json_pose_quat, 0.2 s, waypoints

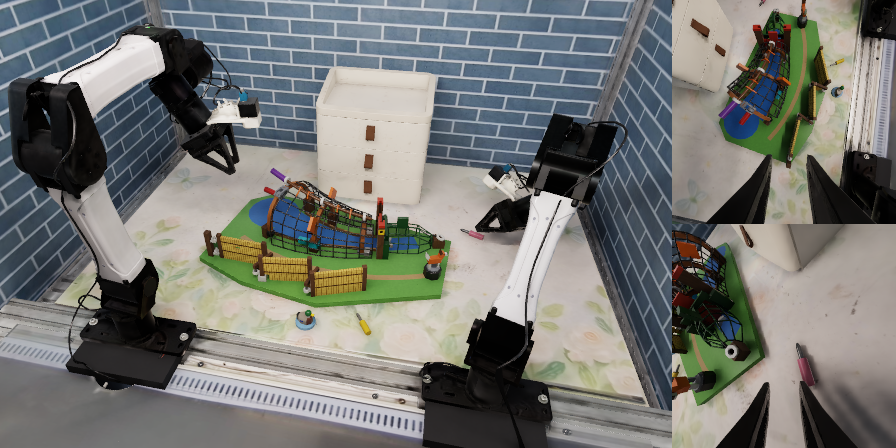R 411 -322 51, 15 73 -67, 73 -54 -43, 30. L 251 196 249, 7 -49 -87, -99 -16 1, 37. Camera -467 -153 704, 77 15 -62, 20 -98 0
{"right": {"position": [0.411, -0.322, 0.051], "rotation": [0.340, -0.849, -0.339, -0.223], "gripper": 0.030}, "left": {"position": [0.251, 0.196, 0.249], "rotation": [0.169, 0.735, -0.627, 0.193], "gripper": 0.037}}

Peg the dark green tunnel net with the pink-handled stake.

{"right": {"position": [0.418, -0.339, 0.050], "rotation": [0.316, -0.754, -0.454, -0.353]}}
